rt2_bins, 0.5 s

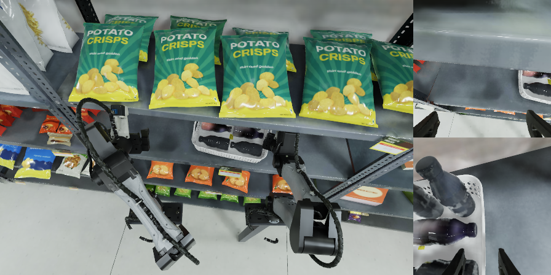R 299 -250 111, 78 -6 -62, -23 -95 -19, 37. L 191 271 322, 84 -2 -55, -1 -100 2, 93. Camera -182 32 928, 50 0 -86, 1 -100 0

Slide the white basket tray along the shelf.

0 140 127 112 128 127 128 156 128 128 128 128 128 128 0
